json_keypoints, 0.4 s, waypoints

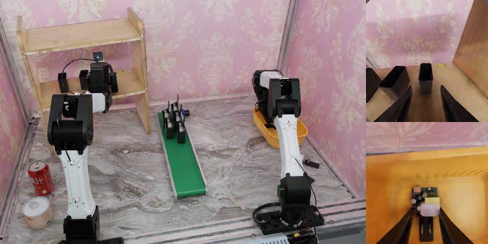R 477 -460 19, -4 -41 -91, -100 5 2, 49. L 558 229 264, 99 2 -17, 2 -100 0, 55. Camera -587 152 852, 80 -16 -58, -20 -98 0
{"right": {"points": [481.3, -410.4, 127.9, 511.6, -461.1, 17.9, 442.5, -458.0, 19.1]}, "left": {"points": [440.1, 226.5, 284.6, 559.0, 191.1, 264.4, 557.6, 266.3, 264.0]}}

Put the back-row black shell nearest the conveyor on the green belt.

{"right": {"points": [481.8, -410.1, 128.8, 509.0, -461.1, 19.0, 446.3, -458.3, 20.1]}, "left": {"points": [454.7, 229.6, 281.3, 572.5, 191.6, 258.5, 572.6, 267.2, 258.6]}}
